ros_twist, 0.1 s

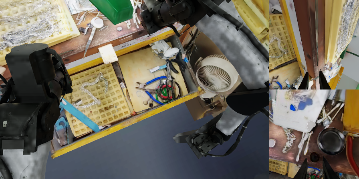R 453 -244 284, 56 1 -83, 2 -100 0, 26. L 450 69 312, 73 -19 -66, 64 -17 75, 17. Camera 158 6 756, 25 -17 -95, -54 -84 1

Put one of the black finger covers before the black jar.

right_twist: {linear: {x: -0.066, y: -0.005, z: 0.077}, angular: {x: 0.00, y: 0.11, z: 0.00}}
right_gripper: {position: 0.026}
left_twist: {linear: {x: -0.054, y: 0.020, z: -0.033}, angular: {x: 0.28, y: 0.04, z: -0.20}}
left_gripper: {position: 0.017}
